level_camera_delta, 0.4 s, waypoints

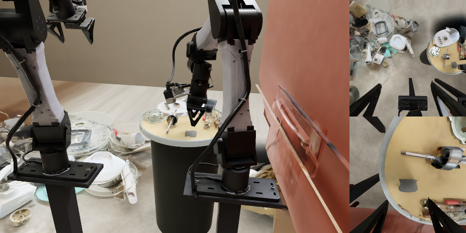R 66 344 814, -14 99 0, 8 1 100, 75. L -316 83 845, 6 86 50, 99 2 -15, 92. Camera 404, 0 38 92, 100 0 0

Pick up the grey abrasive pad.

R499552500499504500499
